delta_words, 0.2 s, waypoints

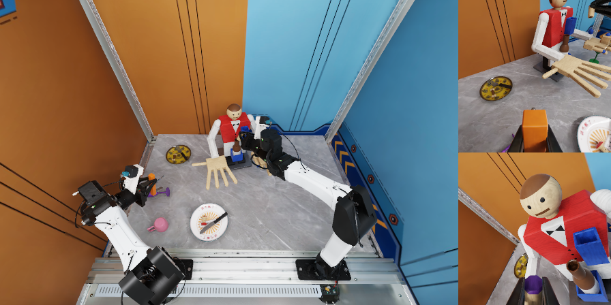R 53 571 582, -52 19 83, 75 57 33, 17. L -296 609 377, 49 30 82, 85 3 -52, 18. Camera 885, -1 77 64, 100 1 0

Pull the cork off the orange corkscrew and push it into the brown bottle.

R left 6 down 18 away 10 tipaway 10 ccw 2 tipright 8 close 17 L right 11 up 12 near 5 tipaway 2 cw 3 tipright 3 close 18
